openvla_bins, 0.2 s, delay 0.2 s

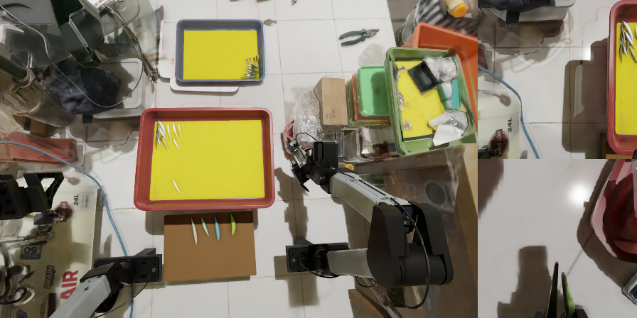R 222 27 793, -20 -10 97, 83 -55 12, 22. L -398 39 396, -5 -33 94, 100 -4 4, 92. Camera 912, 3 -17 -98

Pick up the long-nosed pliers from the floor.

122 130 110 124 118 145 44 147 135 118 139 124 139 255
